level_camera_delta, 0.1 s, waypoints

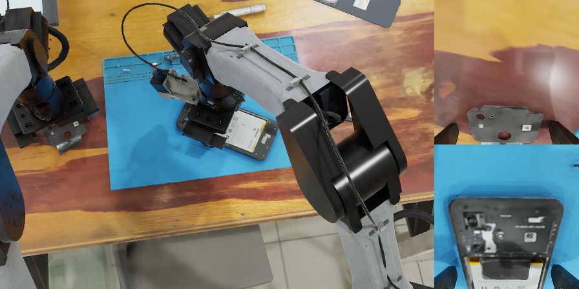R -11 821 352, 0 100 0, 38 0 93, 92. L -282 828 344, 0 100 -1, 88 0 48, 91. Camera 838, -2 94 35, 100 2 0

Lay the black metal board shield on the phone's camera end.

R502473504501500501501 L503507495500500500501
